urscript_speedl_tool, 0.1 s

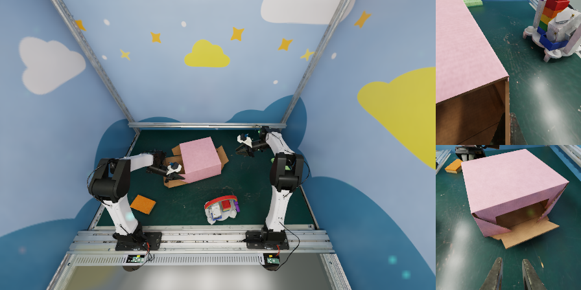R 130 649 482, -86 51 4, 6 2 100, 20. L -189 733 348, 89 44 -14, -13 -5 -99, 3. Camera 800, 1 78 63, 100 -2 0

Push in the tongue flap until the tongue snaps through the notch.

speedl(in_tool([0.000, -0.004, 0.001, 0.00, 0.00, 0.00]), a=5) # right
rq_move(198) # right
speedl(in_tool([0.000, 0.000, 0.000, 0.00, 0.00, 0.00]), a=5) # left
rq_move(255) # left
